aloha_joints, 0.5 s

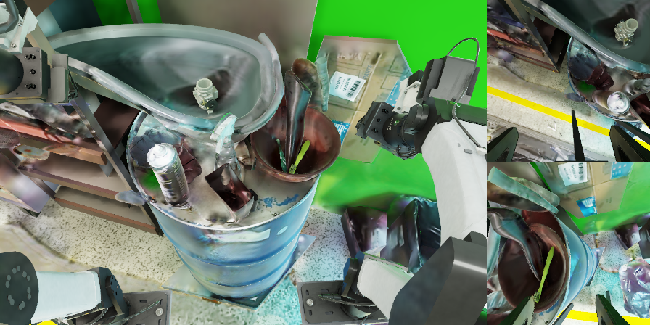R joints -22 63 50 -40 -16 12, 289 -298 220, 63 4 -78, -36 -87 -34, 60. L joints 14 77 99 -83 6 12, 278 280 372, 50 1 -86, 0 -100 -1, 92. Camera -99 -15 715, 55 -3 -83, -6 -100 -1
[0.236, 1.343, 1.736, -1.449, 0.105, 0.210, 1.00, -0.385, 1.104, 0.866, -0.701, -0.282, 0.201, 0.65]

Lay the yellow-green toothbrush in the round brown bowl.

done
